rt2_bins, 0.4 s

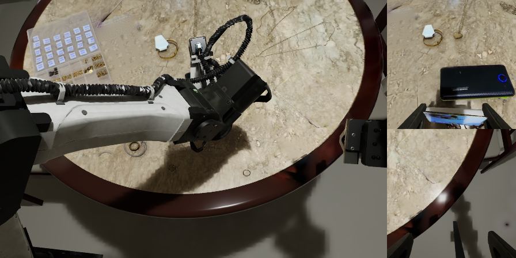R 262 -266 122, 48 -1 -88, 0 -100 1, 89. L 391 44 81, 79 22 -57, 26 -96 0, 64. Camera 42 -13 568, 44 11 -89, 10 -99 -7

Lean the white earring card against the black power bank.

0 128 128 128 128 128 128 11 128 129 119 129 128 127 92
